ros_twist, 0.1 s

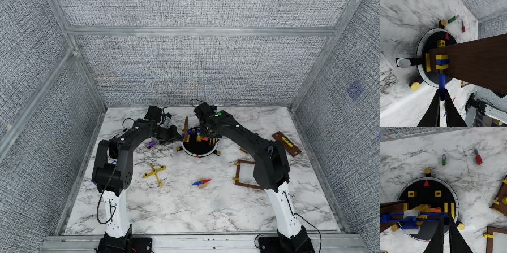R 471 -46 111, 50 -8 -86, -14 -99 1, 8. L 439 104 103, 21 -69 -69, -8 -72 69, 10. Camera -119 60 885, 63 0 -78, -1 -100 0

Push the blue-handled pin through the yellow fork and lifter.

right_twist: {linear: {x: 0.000, y: 0.000, z: 0.000}, angular: {x: 0.00, y: 0.00, z: 0.00}}
right_gripper: {position: 0.000}
left_twist: {linear: {x: 0.000, y: 0.000, z: 0.000}, angular: {x: 0.00, y: 0.00, z: 0.00}}
left_gripper: {position: 0.000}
